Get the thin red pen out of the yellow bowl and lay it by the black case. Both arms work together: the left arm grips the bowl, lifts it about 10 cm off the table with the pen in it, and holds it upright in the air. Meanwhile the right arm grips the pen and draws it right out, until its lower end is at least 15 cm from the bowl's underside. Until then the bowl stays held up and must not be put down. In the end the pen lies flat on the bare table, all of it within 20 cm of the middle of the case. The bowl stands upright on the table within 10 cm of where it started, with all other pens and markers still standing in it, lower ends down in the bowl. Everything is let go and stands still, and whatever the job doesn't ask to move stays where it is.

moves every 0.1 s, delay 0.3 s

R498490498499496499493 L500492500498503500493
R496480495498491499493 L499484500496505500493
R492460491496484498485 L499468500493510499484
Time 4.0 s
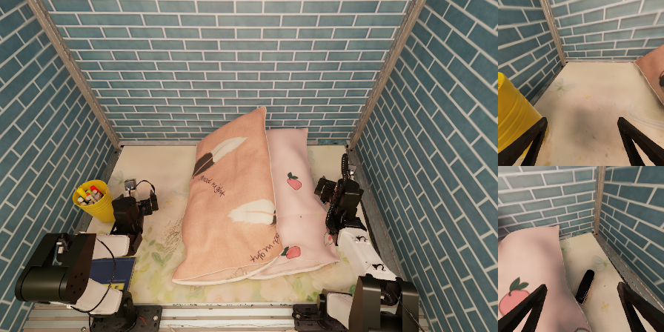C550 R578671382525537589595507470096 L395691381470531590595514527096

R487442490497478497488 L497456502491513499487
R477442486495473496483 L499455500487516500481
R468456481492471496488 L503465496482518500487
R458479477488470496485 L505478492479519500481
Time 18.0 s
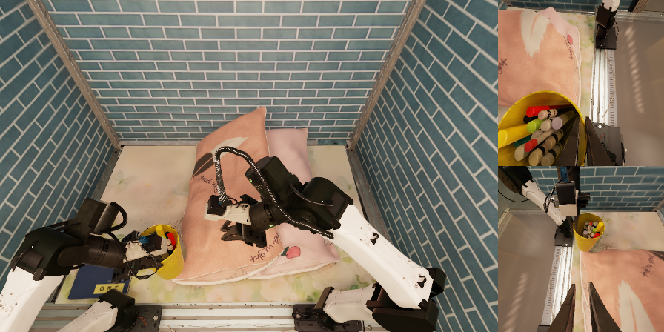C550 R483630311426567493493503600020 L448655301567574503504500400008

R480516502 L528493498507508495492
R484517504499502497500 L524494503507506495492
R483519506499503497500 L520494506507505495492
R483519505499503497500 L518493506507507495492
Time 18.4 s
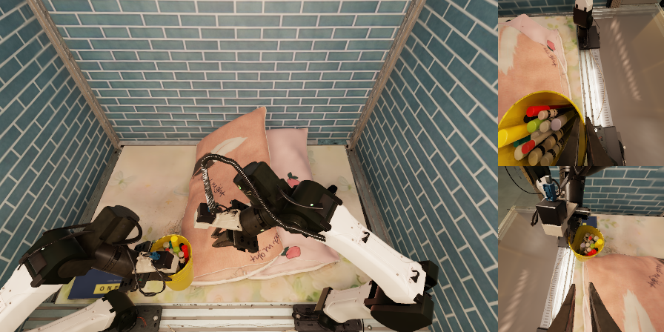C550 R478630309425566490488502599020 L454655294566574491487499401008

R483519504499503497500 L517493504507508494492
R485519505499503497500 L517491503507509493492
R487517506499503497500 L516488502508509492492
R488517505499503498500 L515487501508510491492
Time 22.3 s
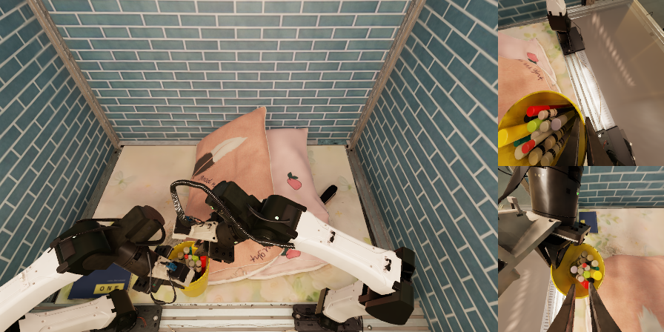C550 R467645307430571495498504600020 L461656291562575478468499405008

R490500511502522506500 L506492503504501495492
R491500514502515505500 L505492503504501495493
R492500514501510505500 L505493503503501495492
R492499511502507504500 L506492504503500495492
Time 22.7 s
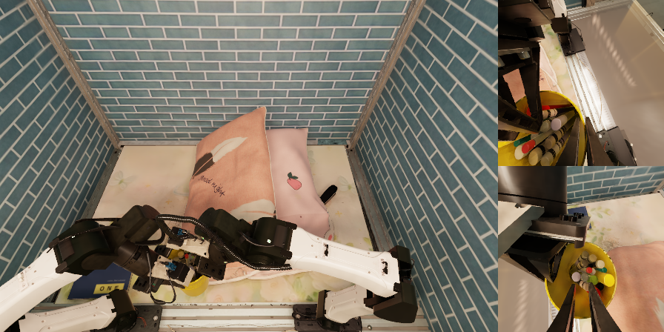C550 R463650305431571511518503598020 L461656291563575479467501405008

R492502508501504503500 L506492503503501495492
R493503507501503502500 L506492503503500495492
R493504506 L505493503503500495492
R494504505 L505493503503500495492
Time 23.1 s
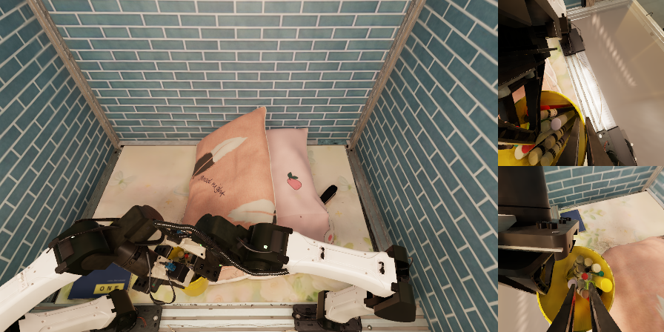C550 R462650308430569516525502597020 L461656291563575479467501406008

R495503505 L505493503503500495492
R495503505 L505493502503500496492
R496502504 L505493502503500496492
R497501504 L504493503503500496492
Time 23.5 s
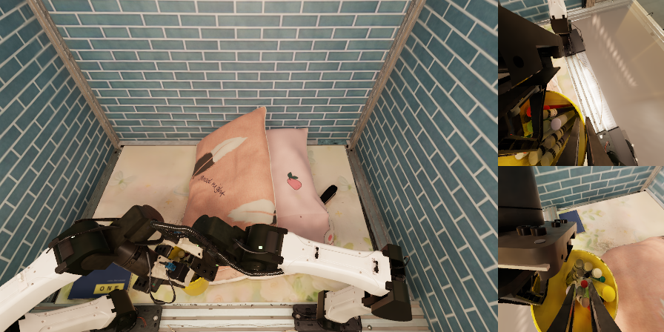C550 R460652309430569517526502597020 L461655292564574479467501406008

R498500503 L504493503503500496493
R499498503 L504493503503500496493
R499499503 L504494503503500496493
R499499503 L504493503503500496493
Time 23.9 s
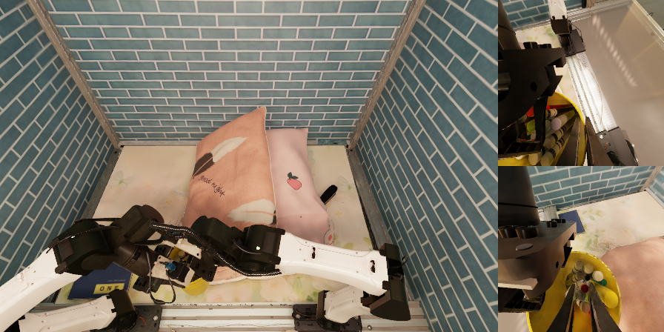C550 R459653309429569517526502597020 L461655292564574479467501406008

R499499503 L504493503503500496493
R499499503 L504493502503500496493
R500499503 L504493502503500496493
R500499503 L504493503503500496493
R500499503 L504494503503500496493
R500499503 L504493503503500496493
R500499503 L504493503503500496493
L504493503503500496493
L504494502503500496493
L504493502503500496493
L504493503503500496493
L504493503503500496493
L504494503503500496493
L504493502503500496493
L504493503503500496493
L504493503502500496493
L504494503503500496493
L504494502503500496493
L504493502503500496493
R499502500 L504494503503500496493
R498504500 L504493503503500496493
R498504499500500500495 L504493503503500496493
R499503499500500500495 L504493503503500496493
R499502500500500500491 L504494503503500496493
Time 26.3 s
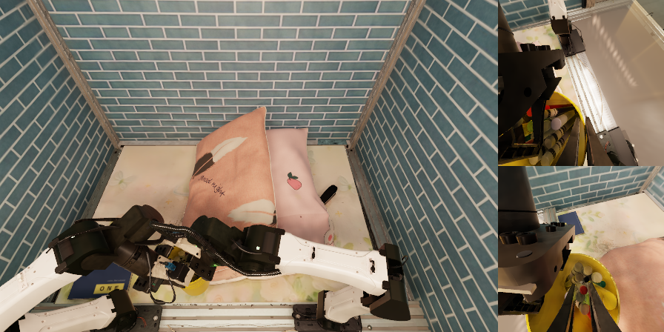C550 R459653309429568518526502596020 L461655292564574479467501406008

R499501500500500500492 L504493502503500496493
R499501500500500500493 L504494502502500496493
R500501500500500500495 L504493503503500496493
R500501500500500500495 L504493503503500496493
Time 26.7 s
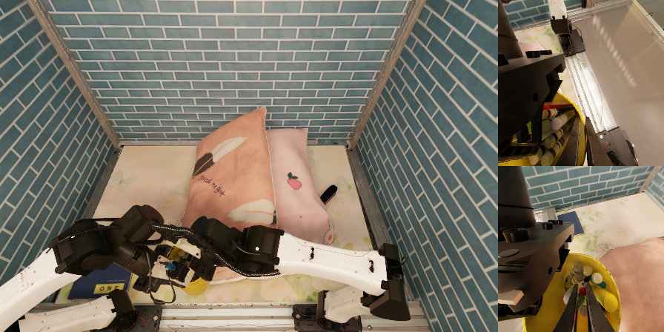C550 R459654309429568518527502596010 L461655292564574479467501406008

R500501500500500500495 L504494502503500496493
R500496499500499500505 L504494502503500496493
R501491499 L504493503503500496493
R503480499500499501500 L504494503503500496493
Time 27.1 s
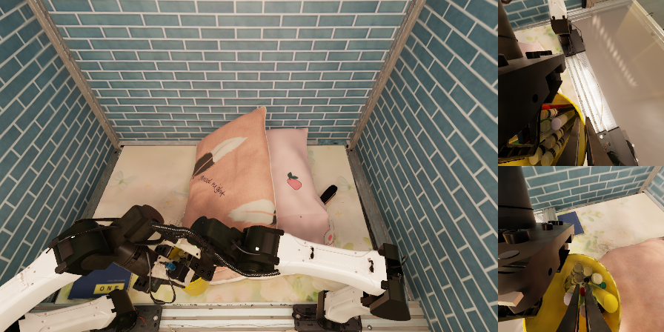C550 R459654309429568518527502596009 L461655292564574479467501406008

R504469498501499503500 L504494503503500496493
R505456498501499505500 L504494503502500496493
R508450497501499505500 L504494503502500496493
R508460497501499504500 L504493502503500496493
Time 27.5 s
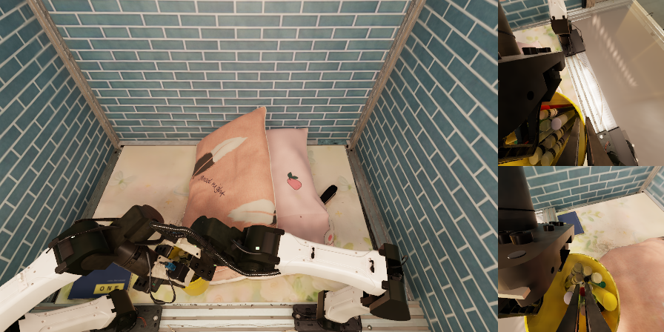C550 R459651309428567518527502596009 L461655292564574479467501406008

R509460497501501503500 L504494502503500496493
R508457497501502504500 L504495502502500497493
R509447498502504505500 L504495503502500497493
R508459498501503504500 L504495502502500497493
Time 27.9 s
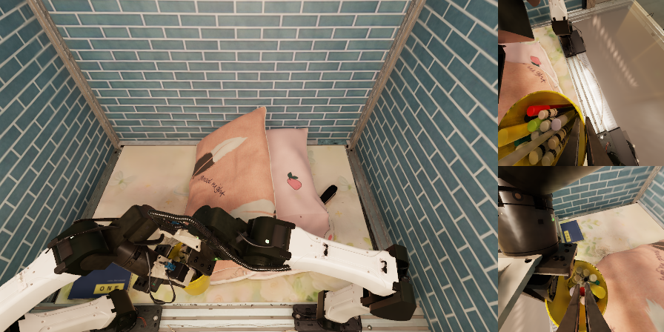C550 R460640309426564519527502596009 L462655292564574479467502406008

R510466497501505502500 L504495502502500497493
R511470497500508500500 L504495502502500497493
R512462497500510501500 L504496503502500497493
R512467499500509501500 L504495503502500497493
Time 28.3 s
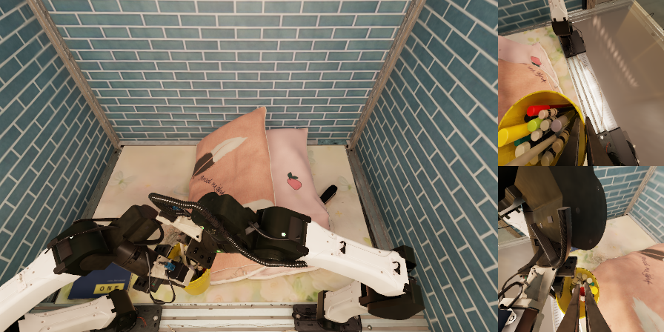C550 R461624310422558524530502595009 L462655292564574479467502406008

R524474506501510500500 L503496502502500497493
R534483512500511499500 L503496502502500497493
R540483515500512499500 L503496502502500497493
R546486518500509500500 L500496505502497497493
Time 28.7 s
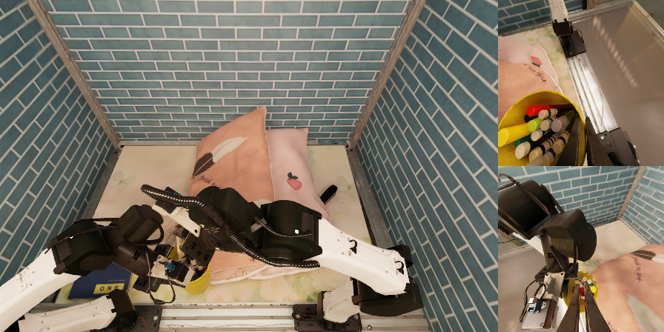C550 R463612309422554530538503593009 L462655292564574480467503406008

R552489521501507501500 L497496508502495497493
R554495520501504501500 L494496510502493498493
R539500510 L495497510501494498493
R533504508500497498500 L491499511500492499493
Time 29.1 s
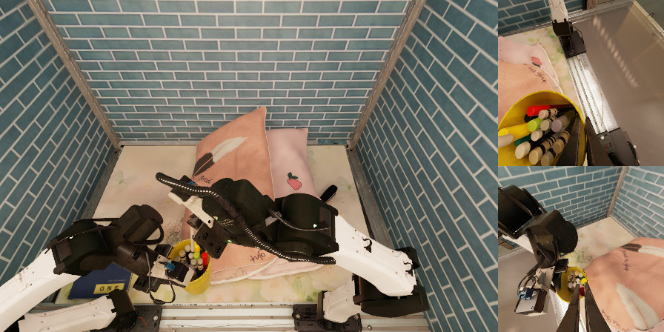C550 R473610316426555539548502588009 L461654292565573481468503405008

R531507509500496497500 L487499513500490499493
R537510513500497497500 L482499515500488499493
R531505505500496498500 L485500510501491500493
R530502502501494500500 L486501509500492500493
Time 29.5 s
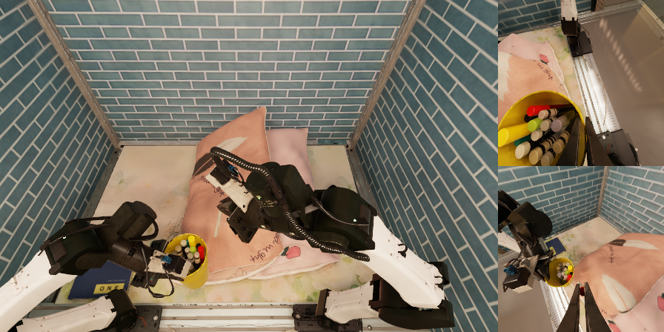C550 R486611323429555543553502585009 L459654297568573488478504403008

R531503504501493500500 L485502509500492500493
R537507510500495499500 L482501514500488500493
R526504503500493499500 L486502509500492500493
R524504498500492499500 L486501508500493500493
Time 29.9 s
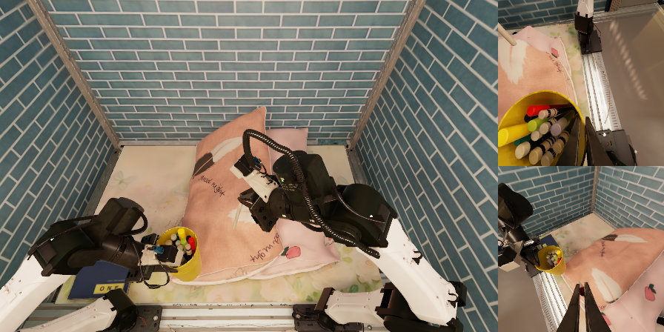C550 R498613329431556545556502583009 L455653301569572497490505401008

R526507499499493499500 L486501509500492500493
R535509504498496499500 L483501512500489500493
R525506498499495499500 L487500508500493500493
R523506495498496499500 L487499507500493499493
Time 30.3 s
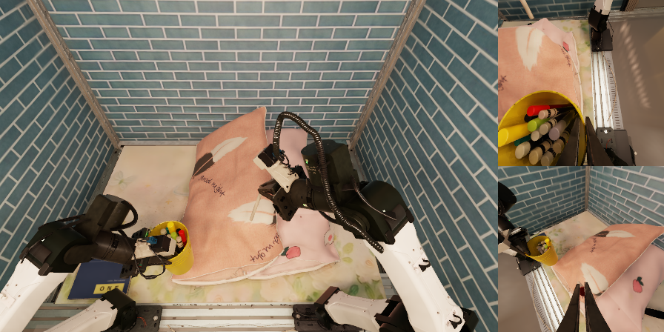C550 R509614336433557547559502581009 L450653306569573506504505400008

R524508495496498499500 L487498508500492499493
R534510501495503498500 L484497511501490499493
R523508497496501499500 L489497508501493499493
R522508497495501499500 L488497508501493499493
